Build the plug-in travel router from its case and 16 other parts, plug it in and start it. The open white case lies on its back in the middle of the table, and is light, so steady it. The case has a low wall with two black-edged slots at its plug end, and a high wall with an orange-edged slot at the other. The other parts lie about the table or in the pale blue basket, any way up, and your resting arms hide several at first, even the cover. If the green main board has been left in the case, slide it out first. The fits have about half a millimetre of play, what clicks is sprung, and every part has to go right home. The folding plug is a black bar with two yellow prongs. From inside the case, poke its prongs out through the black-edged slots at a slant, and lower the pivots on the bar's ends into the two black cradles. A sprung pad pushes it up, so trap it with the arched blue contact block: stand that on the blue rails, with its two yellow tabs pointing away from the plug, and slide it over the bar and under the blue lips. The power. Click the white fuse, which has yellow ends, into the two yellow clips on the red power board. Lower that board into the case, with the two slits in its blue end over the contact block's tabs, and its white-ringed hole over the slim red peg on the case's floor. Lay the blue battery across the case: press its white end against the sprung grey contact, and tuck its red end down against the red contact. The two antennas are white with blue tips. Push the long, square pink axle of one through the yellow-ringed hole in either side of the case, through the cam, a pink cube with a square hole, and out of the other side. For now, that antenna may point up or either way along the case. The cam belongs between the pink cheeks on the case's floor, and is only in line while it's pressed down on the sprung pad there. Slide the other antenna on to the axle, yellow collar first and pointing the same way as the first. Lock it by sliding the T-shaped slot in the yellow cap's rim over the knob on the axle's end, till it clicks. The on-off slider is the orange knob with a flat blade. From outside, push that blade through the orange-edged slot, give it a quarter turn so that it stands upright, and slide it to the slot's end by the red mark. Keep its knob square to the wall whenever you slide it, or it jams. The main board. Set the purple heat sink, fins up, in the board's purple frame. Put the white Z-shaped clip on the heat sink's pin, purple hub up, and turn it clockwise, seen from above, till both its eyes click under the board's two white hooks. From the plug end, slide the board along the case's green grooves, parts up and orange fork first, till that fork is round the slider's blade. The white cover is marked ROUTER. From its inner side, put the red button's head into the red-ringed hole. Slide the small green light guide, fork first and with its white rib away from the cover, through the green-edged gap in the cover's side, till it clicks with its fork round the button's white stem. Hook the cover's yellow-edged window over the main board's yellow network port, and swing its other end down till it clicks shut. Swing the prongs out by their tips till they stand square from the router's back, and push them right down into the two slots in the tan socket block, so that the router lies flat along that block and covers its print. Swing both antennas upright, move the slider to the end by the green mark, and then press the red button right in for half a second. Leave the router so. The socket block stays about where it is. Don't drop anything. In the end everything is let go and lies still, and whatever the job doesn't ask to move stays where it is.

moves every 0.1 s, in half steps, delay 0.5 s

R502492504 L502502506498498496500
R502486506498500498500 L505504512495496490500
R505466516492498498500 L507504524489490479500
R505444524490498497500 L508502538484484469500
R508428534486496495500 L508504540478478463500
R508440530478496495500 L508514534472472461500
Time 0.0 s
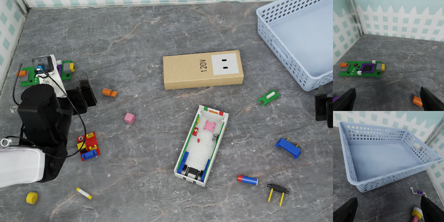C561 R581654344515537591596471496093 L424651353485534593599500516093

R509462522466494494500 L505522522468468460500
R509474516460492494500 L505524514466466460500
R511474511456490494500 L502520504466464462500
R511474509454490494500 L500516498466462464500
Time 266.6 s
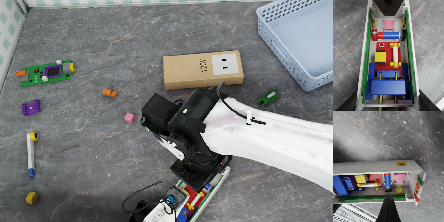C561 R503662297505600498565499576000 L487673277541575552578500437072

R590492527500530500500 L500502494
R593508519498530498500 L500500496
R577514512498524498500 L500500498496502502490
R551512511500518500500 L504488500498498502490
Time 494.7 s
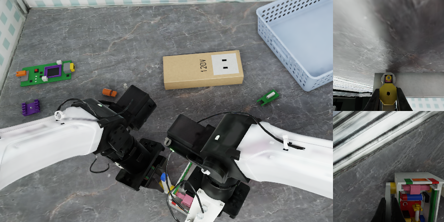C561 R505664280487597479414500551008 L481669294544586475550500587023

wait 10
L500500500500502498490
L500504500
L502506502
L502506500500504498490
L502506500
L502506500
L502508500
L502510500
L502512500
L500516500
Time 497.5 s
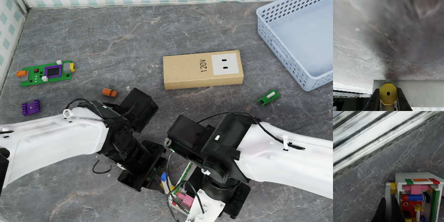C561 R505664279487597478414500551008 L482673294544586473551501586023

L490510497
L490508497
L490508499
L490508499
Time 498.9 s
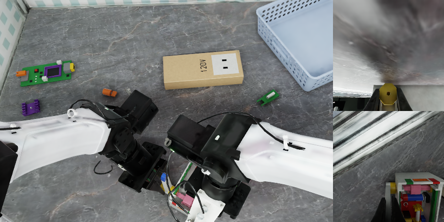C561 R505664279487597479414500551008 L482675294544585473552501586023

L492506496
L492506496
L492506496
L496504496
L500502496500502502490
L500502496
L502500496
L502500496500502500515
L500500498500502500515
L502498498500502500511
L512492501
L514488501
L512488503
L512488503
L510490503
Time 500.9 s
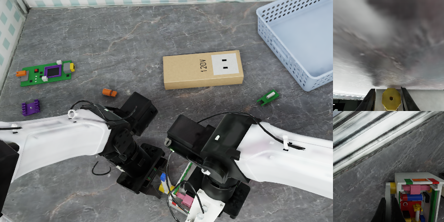C561 R505664279487597479414500551008 L480676294542587473552502585037

L484458509
L488474501
L490484497
L494488500
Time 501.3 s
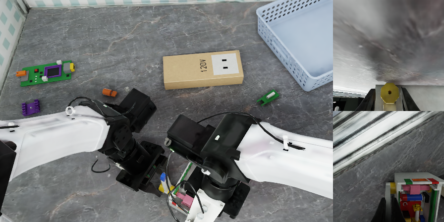C561 R505664279487597479414500551008 L480674295543586472552502585037

L496488504
L498488506
L498488506
L500490506
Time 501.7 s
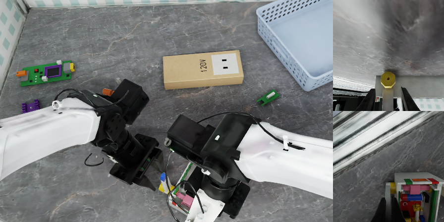C561 R505664279487597479414500551008 L478669296543586472552502585037

L500494504
hold
hold
hold
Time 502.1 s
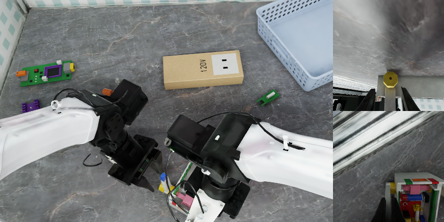C561 R505664279487597479414500551008 L477669296543586471552502585037

L501496518500498502500
L500492534
L495488560500494502500
L488496571498494504500
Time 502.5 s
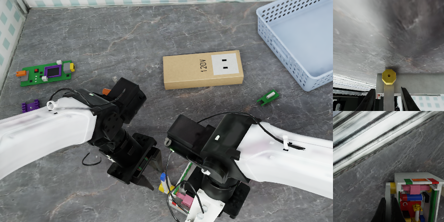C561 R505664279487597479414500551008 L477668296544586473552501586037

L482502573494494506500
L476504571494496506500
L472504570494496506500
L466506568494496508500
L472510544492500508500
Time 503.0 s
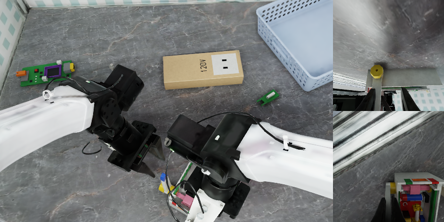C561 R505664279487597479414500551008 L478664304546586477549497587037

L468514542492500508500
L462516544492498508500
L453516561492496508500
L462518546492498508500
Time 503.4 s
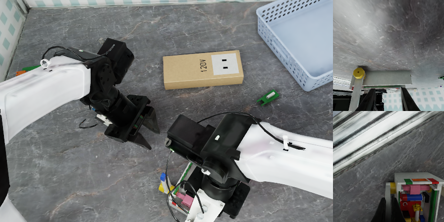C561 R505664279487597479414500551008 L475661319547586480545496589037

L458520542492498508500
L454522539490498507500
L445522553490498507500
L452524541492498506500
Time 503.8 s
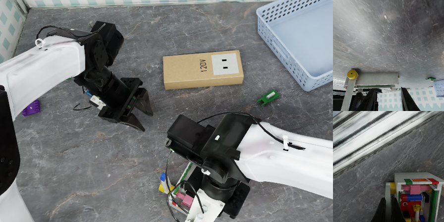C561 R505664279487597479414500551008 L471659329548586482542496591037

L450526535490498507500
L447526529490498507500
L438528543490498507500
L446530531490498507500
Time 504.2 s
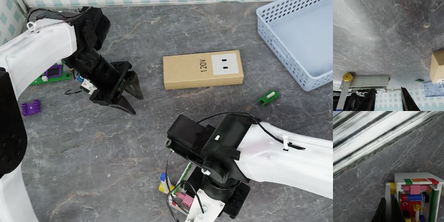C561 R505664279487597479414500551008 L465658339548586484539495592037

L441532525490498507500
L441534519488500507500
L435534525488498505500
L441534521488498505500
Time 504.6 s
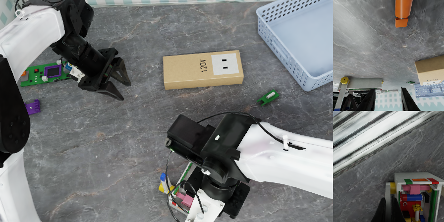C561 R505664279487597479414500551008 L457658349549586486536495593037

L448538509488500505500
L462540500488502505500
L468542500488502505500
L470542500488500505500
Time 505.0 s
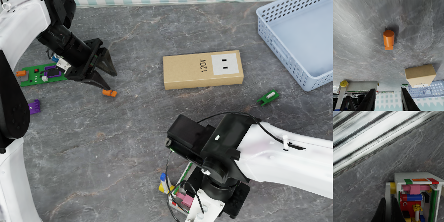C561 R505664279487597479414500551008 L448659356549587489533494594037

L472540499488500505500
L484542495490502505500
L495544490490502505500
L503548488490502505500
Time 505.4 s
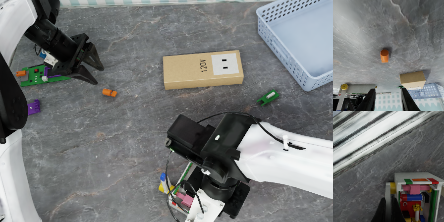C561 R505664279487597479414500551008 L440660360549587489531494595037

L505552488490502505500
L505552490490502505500
L504546494492502504500
L502542494492502504500
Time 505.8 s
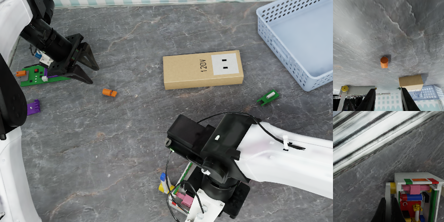C561 R505664279487597479414500551008 L436661362549587489530495595037

L504542492492502504500
L503542490490502503500
L503542490490502505500
L503540490490502505500
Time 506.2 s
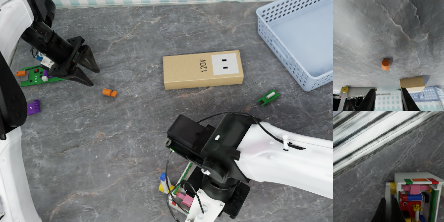C561 R505664279487597479414500551008 L436663361549586489530495595037

L501536490492502502500
L500524494494500502500
L498510498
hold
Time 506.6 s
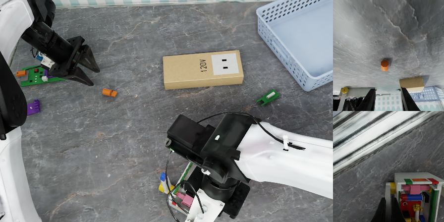C561 R505664279487597479414500551008 L436663362549587489530495595037

hold
hold
hold
L504504498
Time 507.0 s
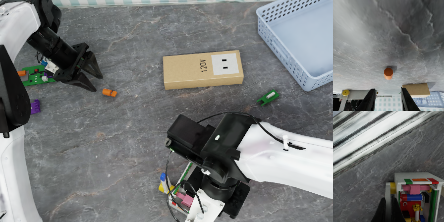C561 R505664279487597479414500551008 L437668360548587485531499595037

L506510498
L512518497
L516520499500502500500
L516520499
L512516501
L508518500
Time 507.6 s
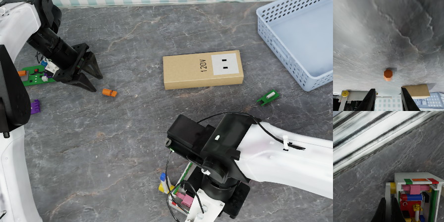C561 R505664279487597479414500551008 L437669360547587485531500595037

L508516500
L510518499
L512518497
L510516499
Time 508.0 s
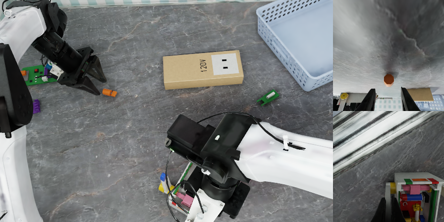C561 R505664279487597479414500551008 L439672359547587484531500595037

L508510502
L504504502
L504502502
L504502502
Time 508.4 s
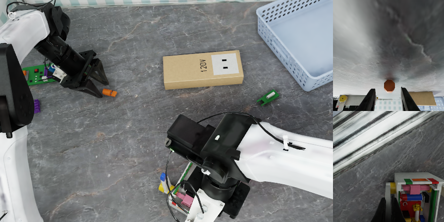C561 R505664279487597479414500551008 L440674359547587484531500595037

L504502500
hold
hold
hold
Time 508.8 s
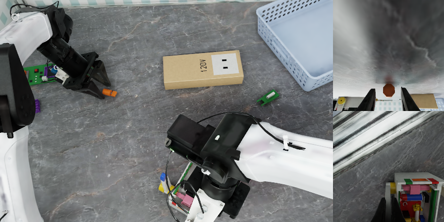C561 R505664279487597479414500551008 L440676359547587485531500595037

L502502498500500500494
L502502498500500500494
L502500500500500500488
L500498502500500500488
L500496502500500500488
L498496504500500500488
L498496504500500500490
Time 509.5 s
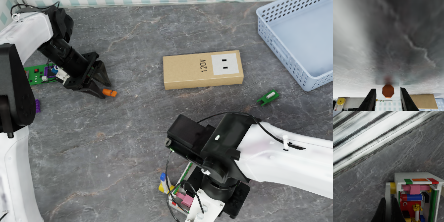C561 R505664279487597479414500551008 L441676359547587484531500595033

L498496502500500500491
L500496500500500500495
L500496500500500500495
L500496500500500500495
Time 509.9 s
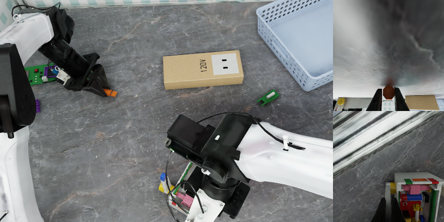C561 R505664279487597479414500551008 L441676359547587484531500595017

L500496500500500500504
hold
hold
L500488500
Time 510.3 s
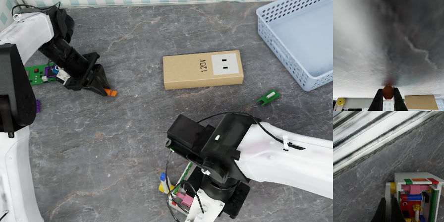C561 R505664279487597479414500551008 L441676359547587484531500595015

L500478500
L500464500
L500454500
L500460498
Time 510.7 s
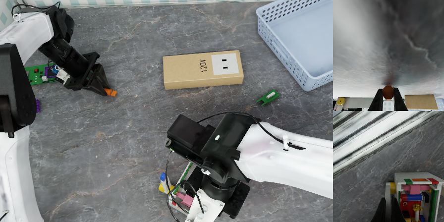C561 R505664279487597479414500551008 L441676359547587484531500595015

L500470498
L500478498
L500478500
L500478502
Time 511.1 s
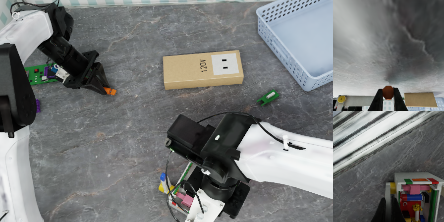C561 R505664279487597479414500551008 L441674359547587484531501595015

L498480502
L498480504
L498480504
L500484502
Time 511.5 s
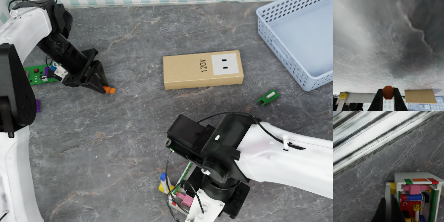C561 R505664279487597479414500551008 L441673359547587483531502595015

L500490502
hold
L500504498
L500504498
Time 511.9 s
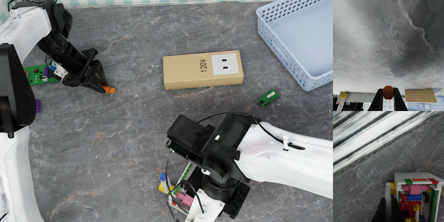C561 R505664279487597479414500551008 L441672359547587483531502595015

L500504498
L500504498
L500504498
L500504498
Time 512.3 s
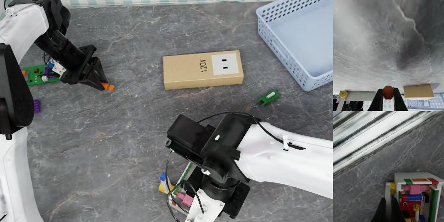C561 R505664279487597479414500551008 L441669359547587485531500595015

L500504498
L500504498
L500504498
R500500500500500500516 L500504498
R500500498500502500516 L500504498
R500500498498502500512 L500504498
hold
R502490500
R502482506
R503464516
R503450524
R503460548496500502500
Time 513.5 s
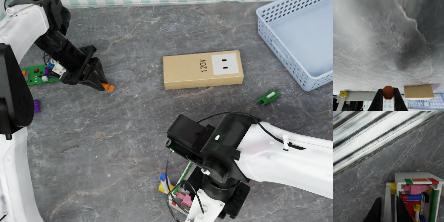C561 R505664279487597479414500551022 L441670359547587484531500595015

R502478566492498502500
R501498564490496503500
R502520566490494503500
R505526558488492501500
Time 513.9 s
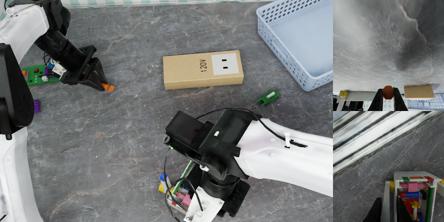C561 R505661280487597478414500552022 L441670359547587484531500595015

R503524556488492503500
R502520544490492503500
R506518530492492502540
R507518522492494500540
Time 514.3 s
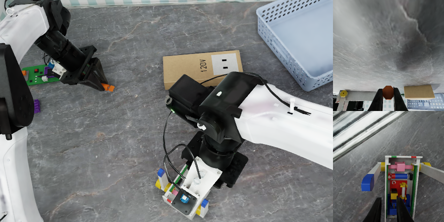C561 R504655292483596478416498554022 L441670359547587484531500595015

R507516514492494500540
R506522504494496498527
R504526492494496498517
R501524490496496498500
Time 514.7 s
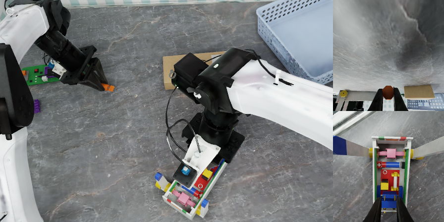C561 R503658301482595474415498553031 L441670359547587484531500595015

R501530490496496498500
R501536490
R499540490
R497540490
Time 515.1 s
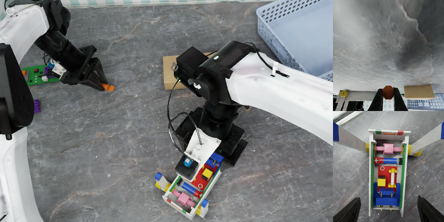C561 R503658304481594473415498552085 L441670359547587484531500595015

R497538490
R500534492
R500530492
R502526494
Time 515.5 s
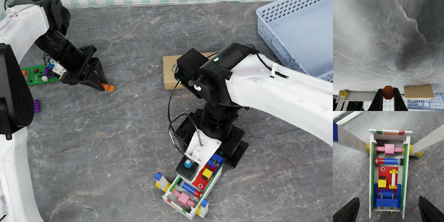C561 R504660304481594472415498552087 L441670359547587484531500595015

R502526492
R502526492496498496500
R502526492494498496500
R502522492
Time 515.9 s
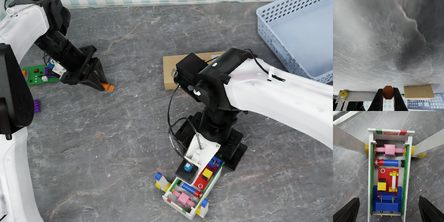C561 R503661303481594473414497552087 L441670359547587484531500595015

R502512496
hold
hold
hold
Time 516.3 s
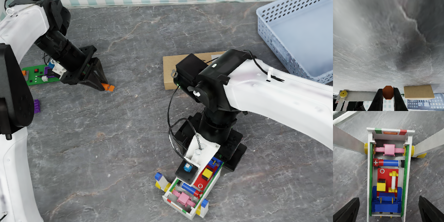C561 R503663303481594472414498551087 L441670359547587484531500595015

R498504498502502500500
R496512498502504500500
R496522494500508500500
R494522496500510500500
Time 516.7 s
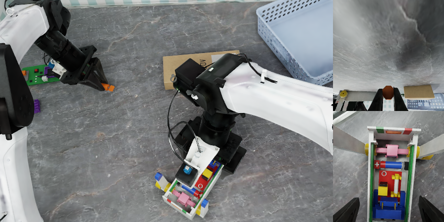C561 R503665302482594470414500551087 L441670359547587484531500595015

R492522498500512502500
R490518501502512502500
R490514501502510502500
R490512501502508500500
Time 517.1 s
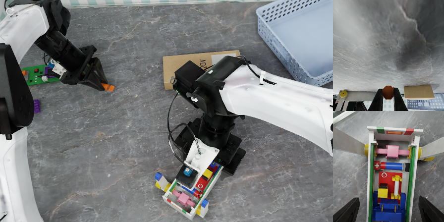C561 R503666302482594470414500551087 L441670359547587484531500595015

R492512500502508500500
R494516498500508500500
R496514498500506500500
R496508500
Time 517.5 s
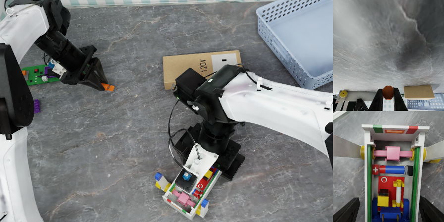C561 R503670300481594470415500553087 L441670359547587484531500595015

R496504502
hold
hold
hold
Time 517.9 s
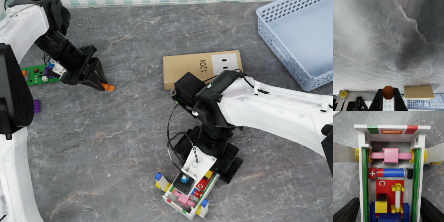C561 R502672300480594472416499555087 L441670359547587484531500595015

R500502500498504498491 L500502500500500500490
R500502500498504498491
R500502500498502498482
R500500500500500500482
